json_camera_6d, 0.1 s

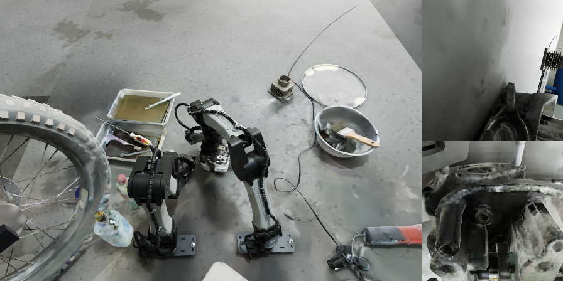R 20 42 1028, 18 59 79, 29 -80 53, 82. L -66 77 1071, 48 -38 79, 22 -82 -53, 7. Camera 968, -1 -56 -83
{"right": {"position": [0.020, 0.042, 1.028], "rotation": [-0.940, -0.133, 0.314, 0.290, -0.797, 0.530], "gripper": 0.082}, "left": {"position": [-0.066, 0.077, 1.071], "rotation": [-0.852, -0.424, 0.308, 0.217, -0.820, -0.529], "gripper": 0.007}}

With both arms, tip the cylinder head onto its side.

{"right": {"position": [0.018, 0.046, 1.032], "rotation": [-0.940, -0.131, 0.316, 0.291, -0.792, 0.536], "gripper": 0.082}, "left": {"position": [-0.067, 0.075, 1.070], "rotation": [-0.857, -0.416, 0.305, 0.208, -0.820, -0.534], "gripper": 0.000}}
